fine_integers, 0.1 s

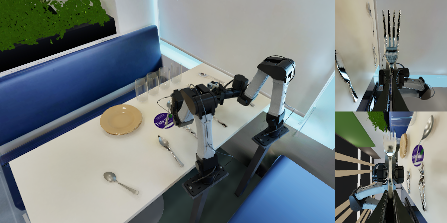R 310 -24 155, 35 94 -1, -2 0 -100, 14. L 346 1 155, 19 -98 -1, 2 -1 100, 6. Camera -283 630 901, 59 -40 -71, -56 -83 0
31023,-2429,15515,-15564,2971,-2666,1389,34584,86,15483,15753,1661,1352,609

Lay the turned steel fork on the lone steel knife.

31028,-2309,15680,-15536,2787,-2612,0,35206,-5,15694,15740,1786,1640,0
